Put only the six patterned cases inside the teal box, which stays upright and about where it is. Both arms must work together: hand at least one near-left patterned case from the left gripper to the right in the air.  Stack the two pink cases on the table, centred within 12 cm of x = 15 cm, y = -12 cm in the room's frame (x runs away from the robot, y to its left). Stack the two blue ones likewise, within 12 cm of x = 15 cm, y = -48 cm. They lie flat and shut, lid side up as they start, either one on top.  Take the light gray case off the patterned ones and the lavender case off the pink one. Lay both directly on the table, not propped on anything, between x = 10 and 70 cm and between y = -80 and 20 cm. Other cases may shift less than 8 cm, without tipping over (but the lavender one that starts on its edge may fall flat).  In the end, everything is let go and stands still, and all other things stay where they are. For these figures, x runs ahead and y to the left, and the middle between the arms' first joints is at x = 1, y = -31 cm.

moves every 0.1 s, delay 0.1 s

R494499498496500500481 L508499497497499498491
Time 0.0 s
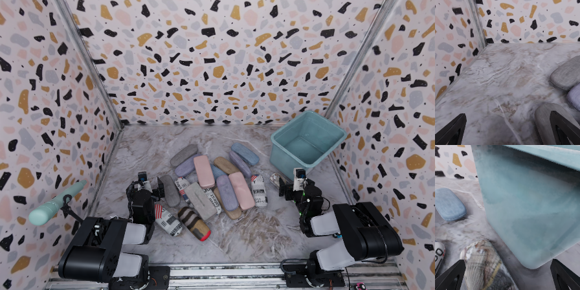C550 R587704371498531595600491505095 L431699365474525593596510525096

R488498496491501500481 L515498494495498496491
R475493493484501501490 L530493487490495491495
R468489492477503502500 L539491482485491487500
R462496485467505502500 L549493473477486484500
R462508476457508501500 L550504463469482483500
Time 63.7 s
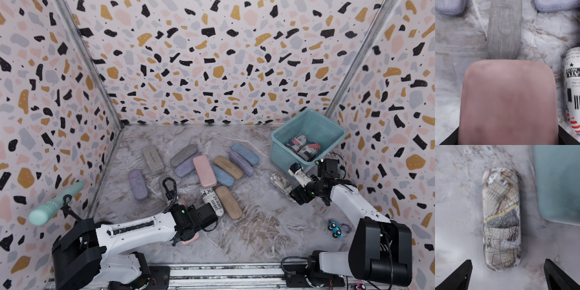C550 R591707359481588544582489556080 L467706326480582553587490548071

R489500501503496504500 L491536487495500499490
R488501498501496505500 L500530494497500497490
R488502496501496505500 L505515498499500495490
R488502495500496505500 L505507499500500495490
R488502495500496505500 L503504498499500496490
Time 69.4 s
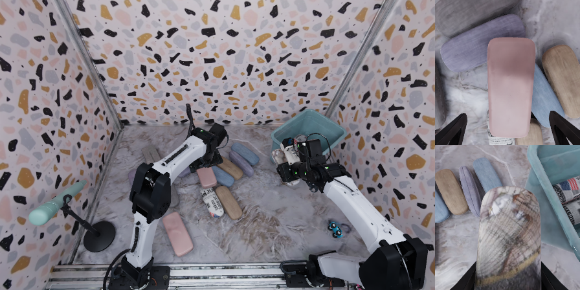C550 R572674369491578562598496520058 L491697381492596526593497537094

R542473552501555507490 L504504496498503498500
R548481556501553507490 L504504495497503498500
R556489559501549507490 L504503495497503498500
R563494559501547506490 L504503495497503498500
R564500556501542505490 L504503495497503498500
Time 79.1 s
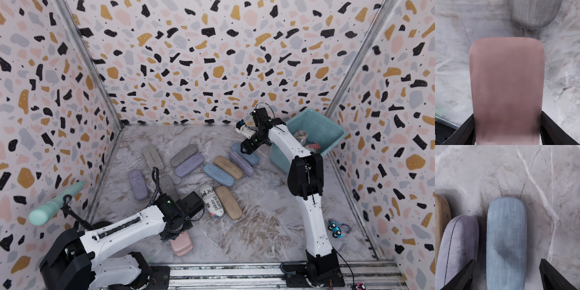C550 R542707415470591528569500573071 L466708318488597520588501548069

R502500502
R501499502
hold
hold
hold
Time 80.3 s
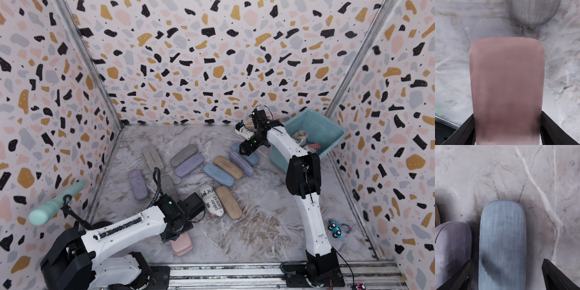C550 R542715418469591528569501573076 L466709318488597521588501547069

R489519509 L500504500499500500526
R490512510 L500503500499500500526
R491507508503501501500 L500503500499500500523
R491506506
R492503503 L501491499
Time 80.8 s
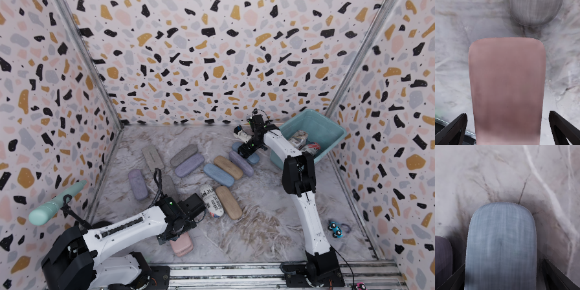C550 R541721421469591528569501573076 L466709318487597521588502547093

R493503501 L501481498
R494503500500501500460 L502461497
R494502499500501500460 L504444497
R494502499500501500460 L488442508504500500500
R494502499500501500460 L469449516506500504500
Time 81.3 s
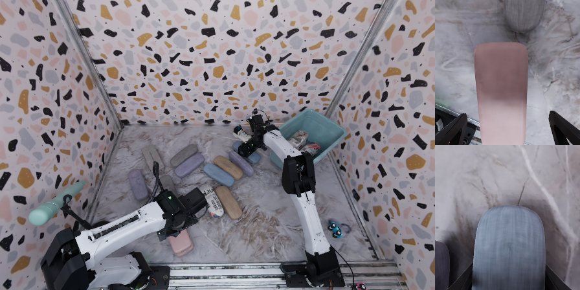C550 R541721421468590529569501573062 L469696320490597523588498547093

R494502499500501500460 L450461527508500509500
R494502499 L445466535511503511500
R498492498 L451471535511505510500
R502482497 L460473534511508509500
R509461494 L474476528510509506500
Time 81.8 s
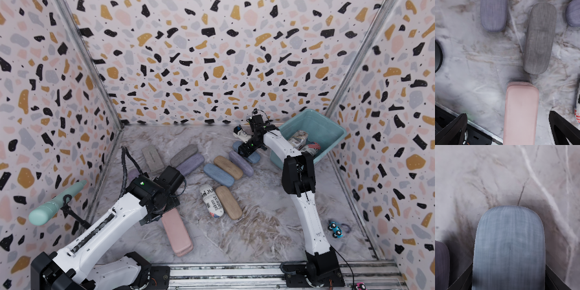C550 R541721421469591528569501573062 L448686331479593531585502553093

R515441492 L484479525509508504500
R500437473501502500490 L494483517508507502500
R486438455 L499486513506506501500
R475446434501502500490 L501488509506504500500
R465451431504503500490 L501488508505503499500
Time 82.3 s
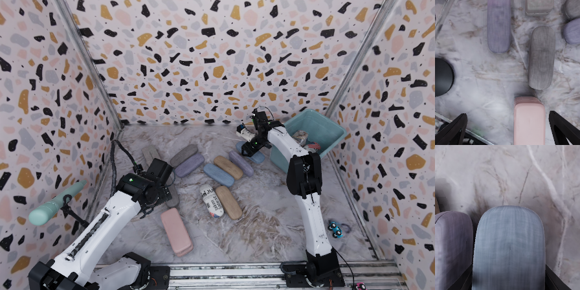C550 R542710408471593523570504572062 L444683335477591535588504548093

R468461430506504501490 L501488507505502499500
R478471430506505501490 L501488507505501499500
R493478431506507501490 L501488507505501498500
R502479435507508501490 L501488507505501498500
R510481436508508502490 L501489507505501498500
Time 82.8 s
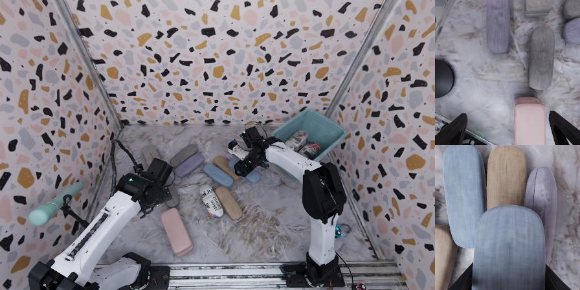C550 R534705376473594521569504572062 L444683335476591535588505547093

R512483436508507503490 L502489507505501498500
R517489436508507503490 L502489507505501498500
R521493437508507503490 L502489507505501498500
R526497437507506503490 L502489507505501498500
R529499438507506503490 L502489507505501498500
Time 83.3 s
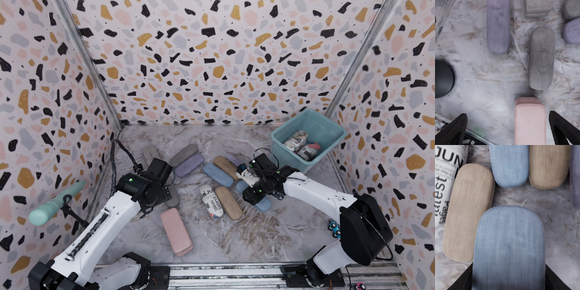C550 R541704345473593524572503570062 L444683335477590536588504547093

R532502441506506502490 L501490506505501499500
R534506441505506502490 L501493504503501499500
R526519460504506501490 L500497502
R519532477502506500490
R510533493501505499490
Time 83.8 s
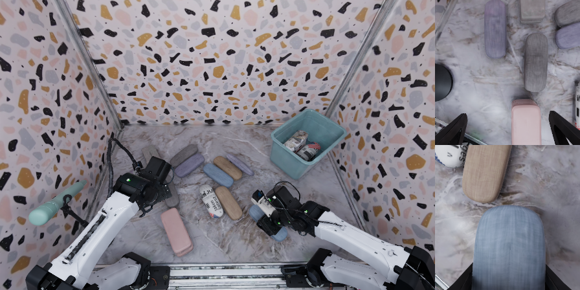C550 R552710324471592528573502568062 L444681337478589539589502546093

R503525501503504500490
R497508507506503502490
R496501508506503503490
R498498506506502502490
R500499504504502501490
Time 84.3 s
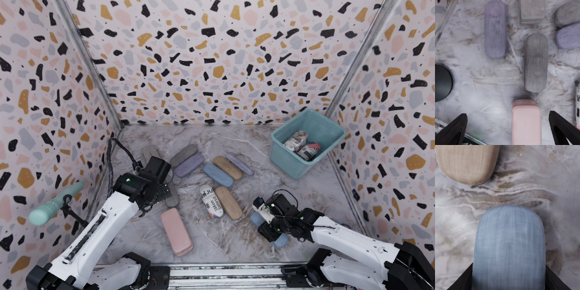C550 R552716323472592528574502567062 L444681337478589539589502546093

R501500502504502501490
R502500501503502500490
R502501501503502500490
R502500501503502500490
R502500501503502500490
R502500501503502500490
R502500501503502500490
R502500501503502500490
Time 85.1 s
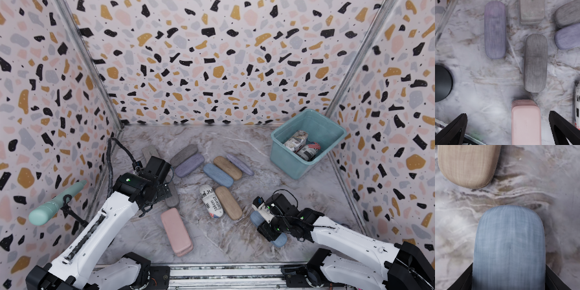C550 R552716324472592528574502567062 L444681337478589539589501546093

R502500501503502500490
R501499501503501501490
R500498502
R499498502
R499498501
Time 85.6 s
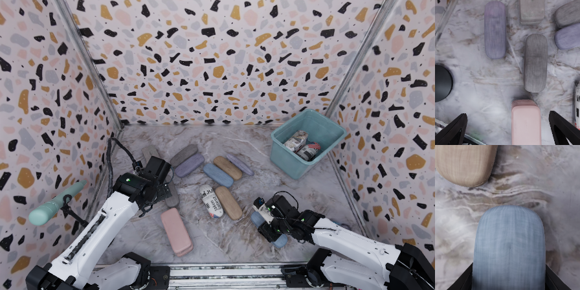C550 R552716324473591530575501566062 L444681337478589539589501546093

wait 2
R500503500
R501507499
R501511498
R501512498
R499511499
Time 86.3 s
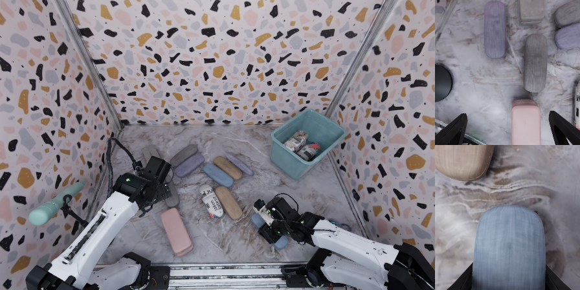C550 R553720323473591531575500566062 L445681337478589539589501546093

R499510500
R498506501501500501525
R499504502500500501525
R500503500500500500522
R501504499
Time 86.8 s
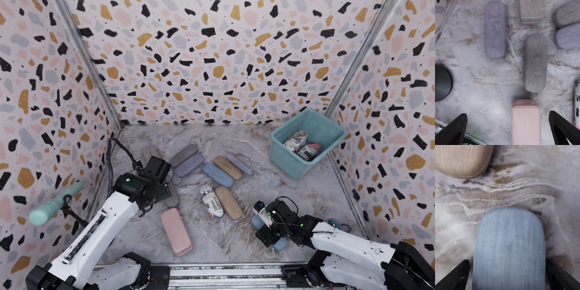C550 R553721323471590532575500566086 L445681337478589539589501546093

R502504498
R502503498
R502503498
R502503498
R504491497
R505479495
R505456494498501499484
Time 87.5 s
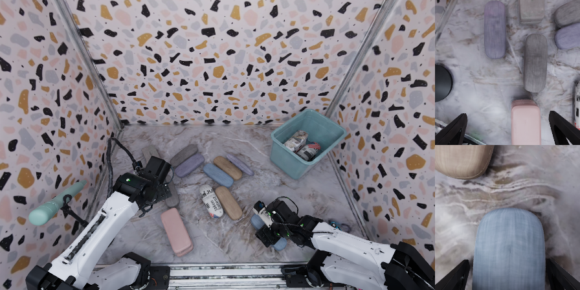C550 R553720323471590533575500566086 L445681337478589539589501546093

R504438493498501499484
R481452501497504497490
R460476506495507495500
R442496513494511494500
R437501523496516495500
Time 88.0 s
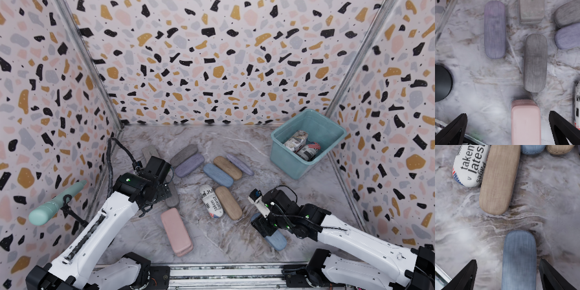C550 R539703325472591532575500566070 L445681337478589539589501546093

R431489532502518501500
R425479537505518505500
R426482536505517504500
R429487532503517502500
R454506527501513499500
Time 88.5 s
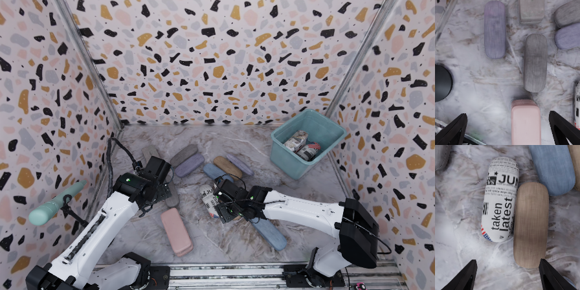C550 R507698338475589538586502552070 L445681337478589539589501546093

R477524523500509497500
R499531516499506495500
R500527514500504497500
R502516512501503499500
R504511510501503499500
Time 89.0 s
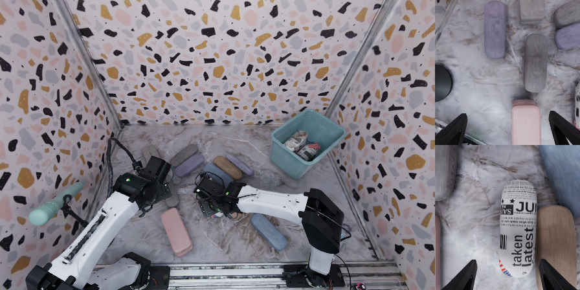C550 R499705342477589539588502547070 L445681337478589539589501546093

R505509508500502498500
R506508507500502497500
R506509506500502497500
R506509505500502496500
R506509505500502496500
R506509505500502496500
R506509505500502497500
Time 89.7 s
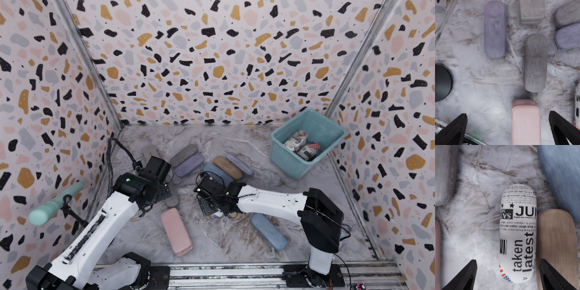C550 R499705343477589540588502547070 L445681337478589539589501546093

R506509505499502497500
R506508504499502497500
R505506504500501497500
R505506503
R505506503
R505506503
R505506503
R505506503
R504505503
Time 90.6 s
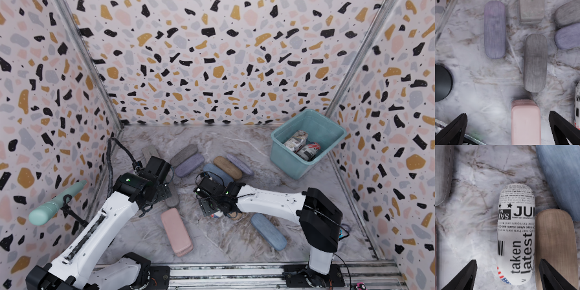C550 R500706344478589540589501546070 L445681337478589539589501546093

R504504502
R502502500
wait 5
R500507502
R499513505500500500500
R497521509
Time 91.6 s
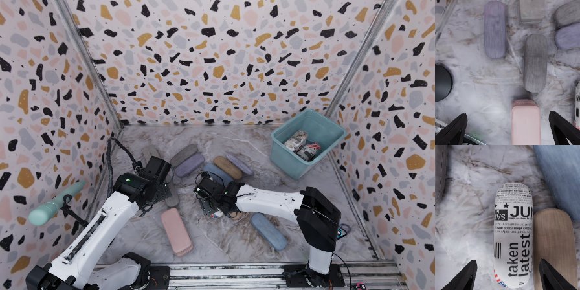C550 R500708344480589540589499545070 L445681337478589539589501546093

R494525512
R492525514501500502500
R490524514501500503500
R490520513501499503500
R491518512501499503500
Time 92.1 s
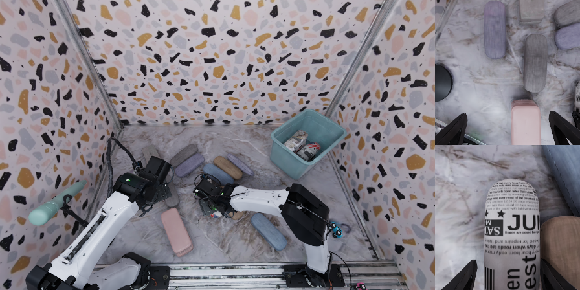C550 R499719349482590540590498544070 L445681337478589539589501546093

R493513509
R493509507
R495505504
R496503503
R497503501500499501460
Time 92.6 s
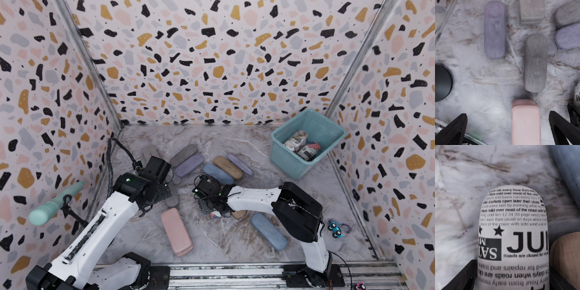C550 R498722351481589541590499544070 L445681337478589539589501546093

R497503501499499501460
R497503500499499501460
R497503500499499501460
R497503500499499501460
R497503500
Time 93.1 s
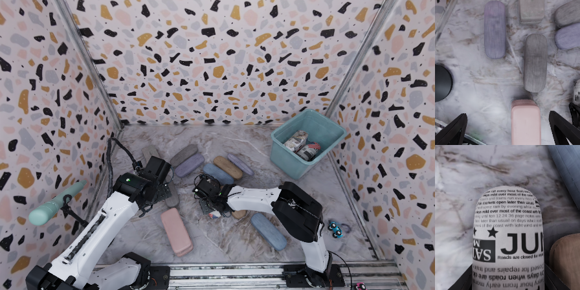C550 R498722351481589542590499544061 L445681337478589539589501546093

R493492498
R488481495
R483458492
R479436491500501502490
R505432500501508502490
R537436510501515501490
R568443519501521499490
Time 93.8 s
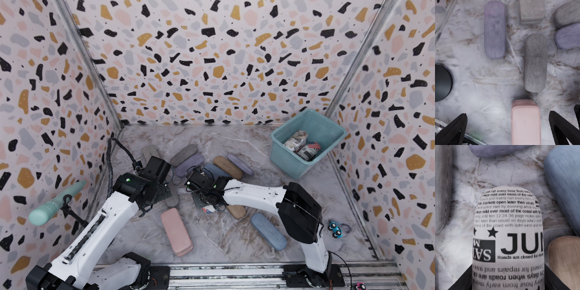C550 R495707351482589541591500541061 L445681337478589539589501546093

R579441529502525500490
R581444531503526500490
R578449527503525500490
R576455525503524499490
R575455526504524500490
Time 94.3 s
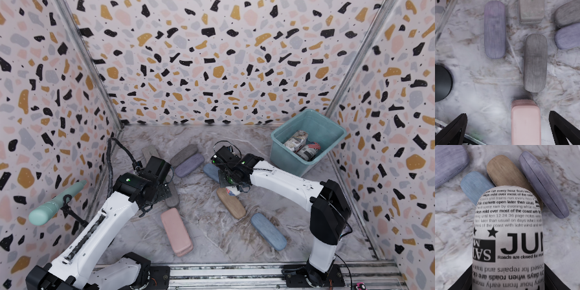C550 R525691365499590545599497510061 L445681337478589539589501546093

R575453528505524501490
R575451530506525501490
R575453530506525501490
R575457530506525501490
R576464529506525500490
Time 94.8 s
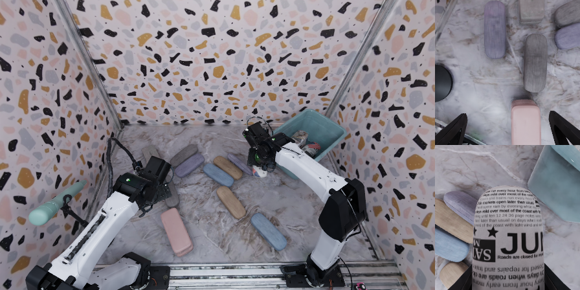C550 R556679379515588544597496476061 L445681337478589539589501546093

R576471530505525499490
R575480532503525498490
R574487533502525498490
R574492533501525498490
R574493532502525498490
